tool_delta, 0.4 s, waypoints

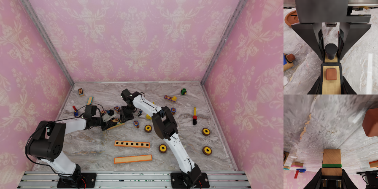R -143 826 464, -49 85 -18, 36 1 -93, 31. L -192 821 445, 76 59 29, 36 0 -93, 31. Camera 872, -1 77 64, 100 1 0

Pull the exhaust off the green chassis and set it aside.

R474490475505496495487 L495500499501499497487
